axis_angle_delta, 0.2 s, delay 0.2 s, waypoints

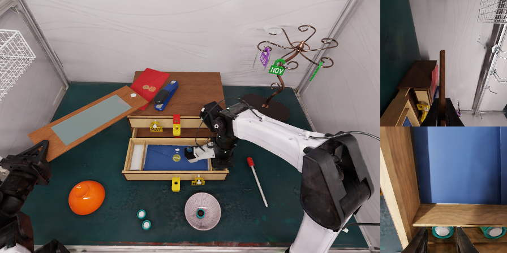R 298 -120 66, 0 1 -100, 100 2 0, 34. L 265 364 221, 100 -7 -7, 6 -5 100, 6. Camera -20 -4 688, 61 -3 -79, 0 -100 3

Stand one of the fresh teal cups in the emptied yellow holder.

right position: 3.0 -0.6 7.3; rotation: -0.59 0.77 0.25 0.7; gripper: 1.1
left position: 0.0 0.0 0.0; rotation: -0.36 0.92 0.17 0.3; gripper: 0.0
